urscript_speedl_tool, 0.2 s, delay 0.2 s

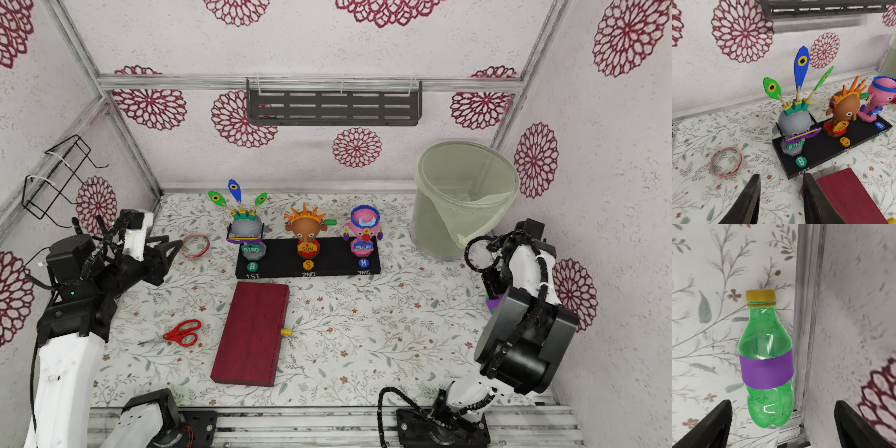R 451 774 425, 32 94 13, 95 -32 4, 74. L -348 581 429, 36 34 87, 92 -1 -38, 30. Camera 887, 1 77 64, 100 -1 0

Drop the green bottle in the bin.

speedl(in_tool([-0.002, -0.001, 0.000, 0.01, -0.01, 0.01]), a=5) # right
rq_move(57) # right
speedl(in_tool([0.000, 0.000, 0.000, 0.00, 0.00, 0.00]), a=5) # left
rq_move(174) # left
